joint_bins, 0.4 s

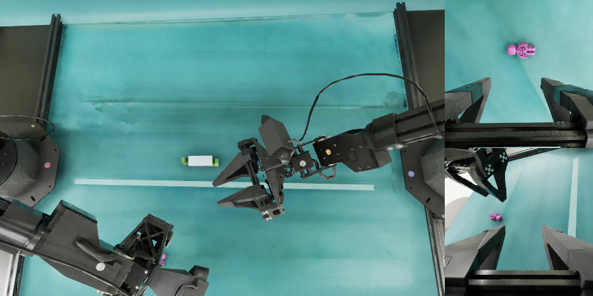R joints -1 20 42 -26 -53 33, -58 18 99, -32 92 -21, 91 23 -35, 32. L joints -29 11 23 0 57 -3, -177 153 63, 0 1 -100, -90 44 0, 51. Camera -137 11 692, 27 1 -96, 0 -100 -1

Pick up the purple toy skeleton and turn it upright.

123 150 126 119 81 140 149 128 136 123 128 125 128 236
